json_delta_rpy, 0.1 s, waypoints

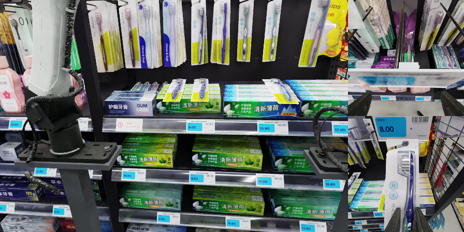R 110 -308 285, 94 -4 -33, -5 -100 -2, 20. L 190 478 306, 83 2 -55, 1 -100 -2, 94. Camera -427 1 281, 91 14 -40, 13 -99 -5

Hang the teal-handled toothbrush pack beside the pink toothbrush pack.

{"right": {"position": {"x": 27.8, "y": 3.6, "z": 6.0}, "rotation": {"roll": -1.9, "pitch": -2.1, "yaw": 1.6}, "grip": 0.09}, "left": {"position": {"x": 0.0, "y": -0.2, "z": 0.2}}}
